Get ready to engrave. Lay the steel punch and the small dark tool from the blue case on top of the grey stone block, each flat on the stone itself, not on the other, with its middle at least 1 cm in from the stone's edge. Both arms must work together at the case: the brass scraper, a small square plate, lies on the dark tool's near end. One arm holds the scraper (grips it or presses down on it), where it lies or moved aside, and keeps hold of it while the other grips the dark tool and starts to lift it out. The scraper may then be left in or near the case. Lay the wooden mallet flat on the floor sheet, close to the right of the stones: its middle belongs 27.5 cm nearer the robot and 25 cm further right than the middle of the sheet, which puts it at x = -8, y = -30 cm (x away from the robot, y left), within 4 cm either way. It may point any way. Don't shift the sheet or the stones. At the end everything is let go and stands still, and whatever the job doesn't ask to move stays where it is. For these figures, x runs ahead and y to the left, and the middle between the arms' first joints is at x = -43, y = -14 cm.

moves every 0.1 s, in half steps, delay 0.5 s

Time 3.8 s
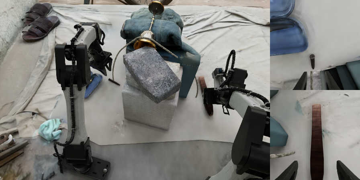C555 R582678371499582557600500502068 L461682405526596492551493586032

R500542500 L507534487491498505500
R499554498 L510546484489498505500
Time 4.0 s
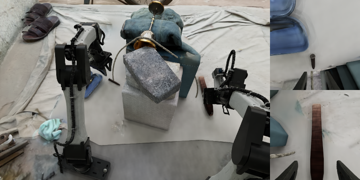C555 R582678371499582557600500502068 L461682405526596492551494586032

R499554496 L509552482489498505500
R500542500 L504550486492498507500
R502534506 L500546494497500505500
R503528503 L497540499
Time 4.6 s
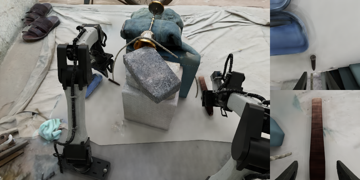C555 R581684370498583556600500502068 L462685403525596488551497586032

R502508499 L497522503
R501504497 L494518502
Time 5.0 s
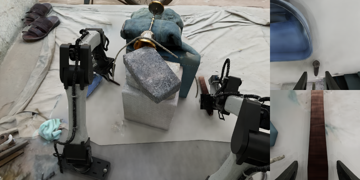C555 R581690371498582557600500502068 L464690401525596485551500586032

R500508494 L494516500
R500506494 L496514499
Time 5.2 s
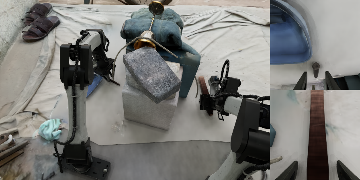C555 R582691371499582557600500502068 L464690401525596485551500586032

R501504496 L496508501
L498504501
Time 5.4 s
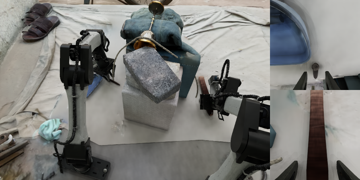C555 R582690371499582558600500502068 L464691402525596485551500586032

hold
hold
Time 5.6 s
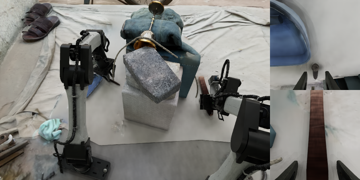C555 R582691371499582558600500502068 L464691402525596486551500586032

hold
hold
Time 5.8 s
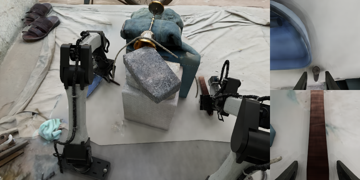C555 R581691371499582557600500502068 L464692401525596486551500586032

hold
R500500500500500500460 L500498500500500500469
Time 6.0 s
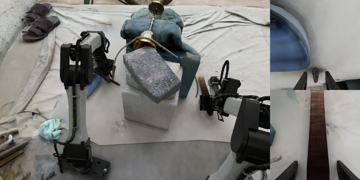C555 R581691371499582557600500502068 L464692402524596486551500586032

R500500500500500500460 L500498500500500500469
R500500500500500500460 L500498500500500500490
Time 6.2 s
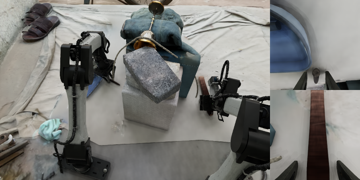C555 R581691371499582557600500502068 L463693402524596486551500586032

R500500500500500500467 L500498500500500500490
R500500500500500500468 L500498500500500500490
R500500500500500500468
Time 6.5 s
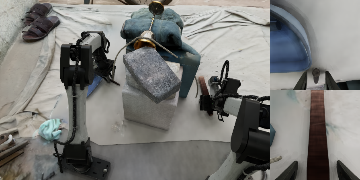C555 R581691371499582557600500502058 L463693402524596486551500586021

R500480500 L499494504
R500462500 L499488511
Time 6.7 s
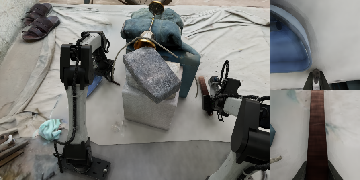C555 R581691371499582557600500502033 L463693402524596486551500586011

R489436476500514500490 L492476528
R477412453500528500490 L483464545
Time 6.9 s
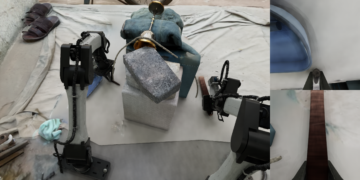C555 R581691371499582557600500502033 L463693402524596486551500586011

R459416416502552499490 L454438556502500506490
R451434396504570499490 L427418550501502510490
R452472385502582499490 L404400507510520520490
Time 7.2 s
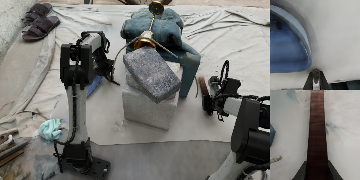C555 R581691371499582557600500502033 L463693402524596486551500586011

R459496389501590497490 L393394464517538528490
R478512423503576497490 L404396421519556534490
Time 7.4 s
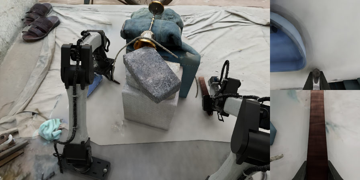C555 R580690369499583556600500501033 L464692405523596487551499586011

R493520458507562496490 L419376433538568534490
R509514489511546495490 L426362456554574533490
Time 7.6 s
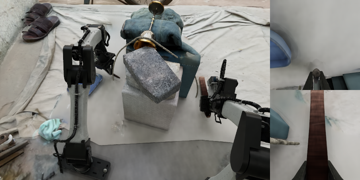C555 R575683363504582557600500493033 L462687412523597491551496586011

R512512505512534492490 L427364472563576533490
R509506514514524491490 L437368480564574532490
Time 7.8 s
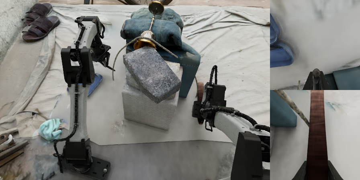C555 R567683353511583554598501479033 L455682415518598495553495585011

R509508510510518493490 L451372477562576531490
R512502505506516494490 L487358477561576529490
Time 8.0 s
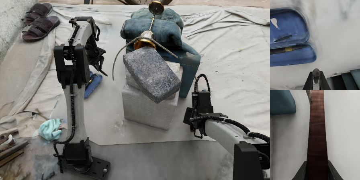C555 R562687346518585550594500467033 L449678406510599491563501578011

R513498502505514494490 L516344478562576525490
R514496498505512494524 L553336482558568520490
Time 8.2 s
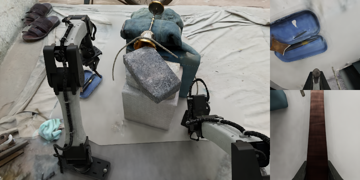C555 R562690345522585548591500458033 L445668399504600500576497565011

R514494498503510495524 L582340481554564513490
R514494498502510493521 L607348481546558507490
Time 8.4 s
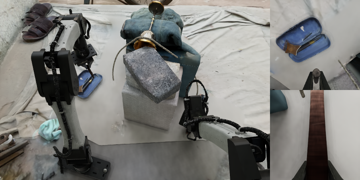C555 R561691346524584549590500456033 L441660395499599512586495551011

R514494498502510493500 L613346480542552502490
R511476495502508493500 L616338475541546498490
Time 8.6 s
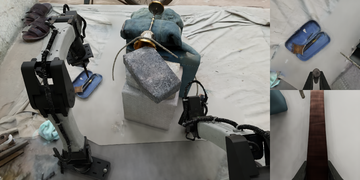C555 R561691346525583550589501454033 L440651391497597524594494535011

R506460492501504496500 L615334466542544495490
R502436479 L613336459540542494490
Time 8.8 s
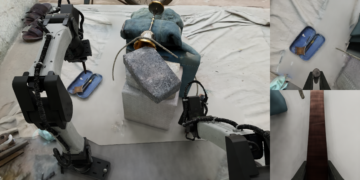C555 R561691346525583550589501454045 L444640388498593537598495519011

R499412471 L608338456540542494490
R497410471 L607354452536542495490
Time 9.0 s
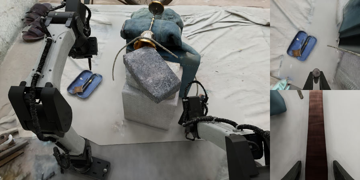C555 R561691346526583550588501453055 L453632386502590544600496504011

R498424467 L605378455530542497490
R501456470495502497500 L602422450519542500490
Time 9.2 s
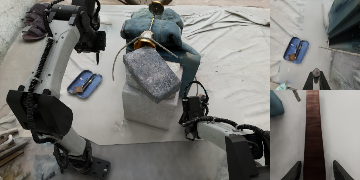C555 R562691346528582550587500451055 L463622385508586550600496491011

R503474476493502498500 L597446443515544502490
R504480486 L586468434509544503490
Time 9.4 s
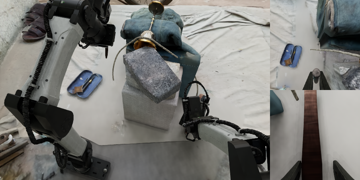C555 R562688344529582549587499451055 L474610382516581556598495478011

R503478495 L579476432509544501490
R502474499 L576480435510542499490
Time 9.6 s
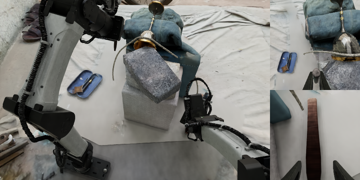C555 R561681343528580552587501451055 L484598378526575561594495466011

R501474502 L577484437510542497490
R501476504 L571486445509538495490
